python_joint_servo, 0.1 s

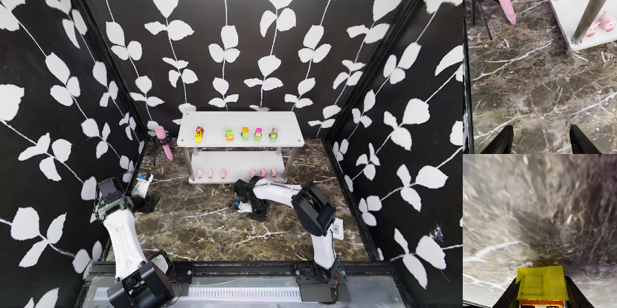R joints 47 117 79 -67 8 -25, 226 -94 21, -9 -28 -96, 96 -29 0, 43. L joints 35 60 51 -53 29 42, 245 379 179, 62 -16 -77, -24 -97 0, 57. Camera -110 60 906, 63 -1 -78, 0 -100 1
right.servo_j([0.818, 2.049, 1.378, -1.168, 0.139, -0.445])
right.gripper.move(0.043)
left.servo_j([0.610, 1.042, 0.887, -0.916, 0.506, 0.739])
left.gripper.move(0.057)

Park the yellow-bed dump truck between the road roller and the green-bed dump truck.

right.servo_j([0.837, 1.972, 1.377, -1.166, 0.094, -0.514])
right.gripper.move(0.040)
left.gripper.move(0.058)
